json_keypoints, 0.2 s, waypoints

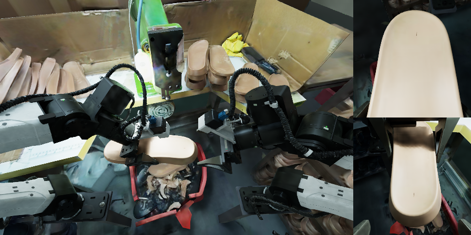R 105 -75 110, 11 83 -56, 99 -11 3, 94. L 123 51 75, -4 -71 -71, -100 9 -3, 86. Camera -87 3 483, 62 -3 -79, -4 -100 1
{"right": {"points": [92.8, -174.4, 176.3, 48.8, -69.1, 108.2, 162.1, -81.6, 111.1]}, "left": {"points": [128.4, 135.1, 160.3, 70.3, 55.4, 73.7, 176.1, 45.6, 77.0]}}

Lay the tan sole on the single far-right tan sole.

{"right": {"points": [95.5, -152.7, 164.5, 52.6, -47.4, 95.8, 165.7, -61.9, 97.7]}, "left": {"points": [129.0, 135.0, 160.4, 85.6, 54.1, 74.4, 160.6, 47.0, 76.3]}}
